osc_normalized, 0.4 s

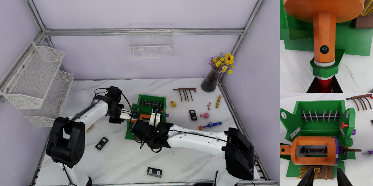R 276 -21 146, 72 -10 -68, -16 -99 -3, 36. L 359 142 85, 21 -30 -93, -95 17 -27, 20. Camera -116 60 878, 64 -2 -77, -2 -100 0

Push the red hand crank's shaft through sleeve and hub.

[0.002, 0.004, -0.005, -0.003, 0.010, 0.002, 0.24, 0.000, 0.000, 0.000, 0.000, 0.000, 0.000, 0.64]
